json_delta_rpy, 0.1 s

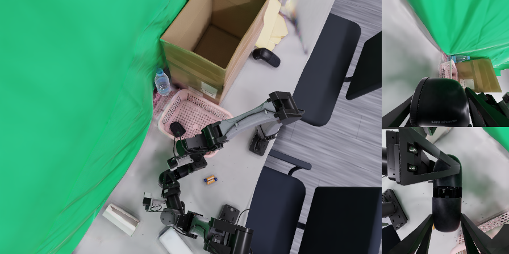R 247 73 130, 16 50 -85, 79 -58 -19, 53. L 306 149 104, 69 -69 -22, 0 -31 95, 75. Camera 171 189 1200, 12 -25 -96, -90 -44 0

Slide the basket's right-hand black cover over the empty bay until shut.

{"right": {"position": {"x": 1.1, "y": 1.1, "z": -1.1}, "grip": 0.55}, "left": {"grip": 0.38}}
